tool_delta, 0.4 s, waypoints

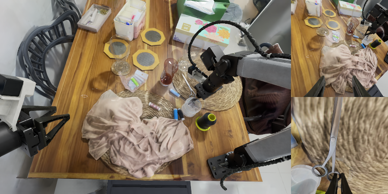R 293 563 307, -2 100 6, 85 -1 53, 8. L -180 349 122, 54 53 66, 84 -27 -47, 47. Camera 596, 8 89 45, 100 -9 0

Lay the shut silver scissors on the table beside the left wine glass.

R494479409503537480492 L498524521481512514496
